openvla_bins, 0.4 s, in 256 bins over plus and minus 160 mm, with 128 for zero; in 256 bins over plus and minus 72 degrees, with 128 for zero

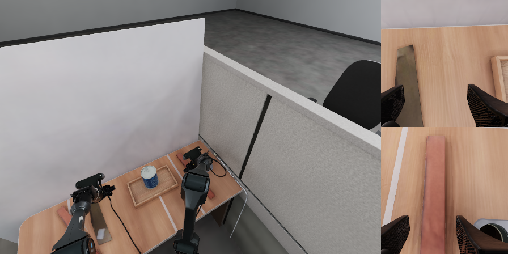R 11 239 1078, -29 33 90, 83 -38 40, 55. L -447 341 881, -18 36 92, 88 -35 32, 73. Camera 973, 0 -73 -69

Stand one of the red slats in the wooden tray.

128 128 128 128 128 128 142 68 181 101 123 110 111 153
